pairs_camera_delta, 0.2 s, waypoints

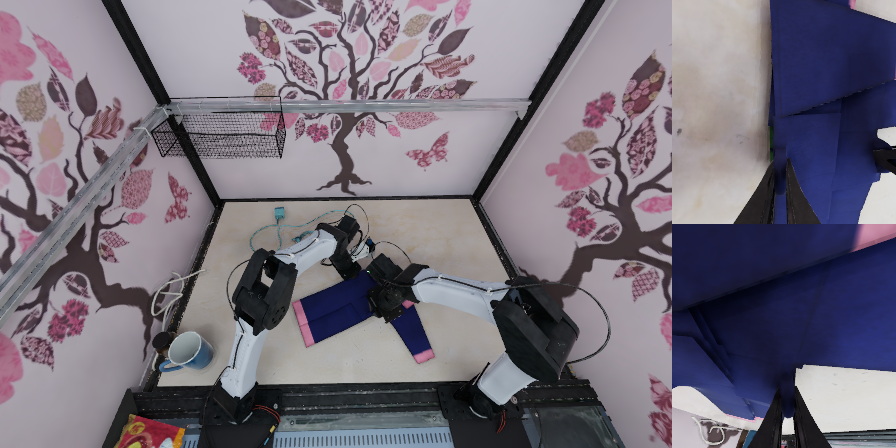R 119 272 778, -27 60 75, 48 77 -43, 11. L 57 173 851, 36 60 72, 48 54 -69, 12. Camera 799, -1 -64 -77

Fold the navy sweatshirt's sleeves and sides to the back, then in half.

R: position x=+5 y=-3 z=+3 rotation rx=-0.3 ry=-2.0 rz=-2.0 grip=-5 | L: position x=-1 y=-1 z=+1 rotation rx=-0.1 ry=-2.2 rz=-1.8 grip=-5
